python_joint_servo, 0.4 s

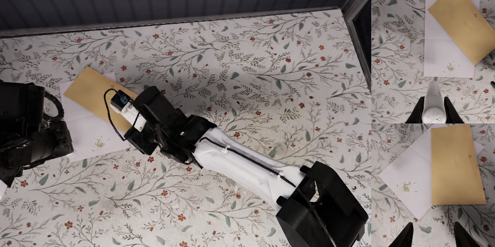R joints 43 123 89 -14 -10 -5, 389 103 77, 35 58 -74, 79 -60 -9, 53. L joints -11 89 75 -57 -6 -20, 347 261 159, 35 6 -94, 18 -98 1, 25. Camera 143 6 765, 34 -4 -94, -10 -100 1
right.servo_j([0.757, 2.153, 1.560, -0.246, -0.172, -0.080])
right.gripper.move(0.053)
left.servo_j([-0.187, 1.548, 1.314, -0.989, -0.109, -0.345])
left.gripper.move(0.025)

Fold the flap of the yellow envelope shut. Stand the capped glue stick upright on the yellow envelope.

right.servo_j([0.774, 1.871, 1.348, -0.192, -0.134, -0.063])
right.gripper.move(0.054)
left.servo_j([-0.229, 1.745, 1.535, -0.973, -0.143, -0.392])
left.gripper.move(0.012)
